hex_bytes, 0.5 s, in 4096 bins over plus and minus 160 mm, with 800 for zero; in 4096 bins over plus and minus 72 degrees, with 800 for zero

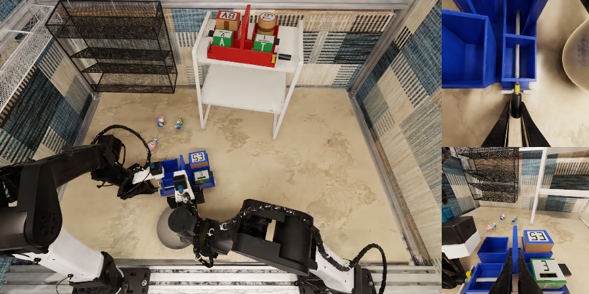R -121 646 286, -19 7 98, 98 0 19, 8. L -243 716 267, 51 86 -3, 20 -15 -97, 13. Camera 744, -1 86 52, 100 1 0

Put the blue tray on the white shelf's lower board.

8008008007FB800802FFF80E7DC7EA6577FC6F3FF1
